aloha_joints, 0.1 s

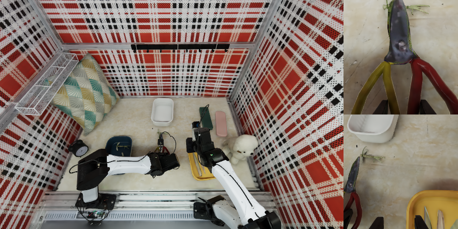R joints 24 63 49 -30 0 11, 301 -171 183, 65 30 -70, 26 -95 -16, 29. L joints -66 110 69 -33 -41 -64, 259 -10 58, 68 8 -73, 7 -100 -4, 30. Camera -72 -103 892, 61 5 -79, 8 -100 0
[-1.158, 1.924, 1.206, -0.577, -0.717, -1.115, 0.34, 0.416, 1.104, 0.853, -0.526, -0.007, 0.192, 0.34]

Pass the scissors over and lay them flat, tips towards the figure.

[-1.151, 1.910, 1.190, -0.559, -0.700, -1.125, 0.00, 0.504, 1.058, 0.585, -0.283, 0.150, 0.168, 0.32]
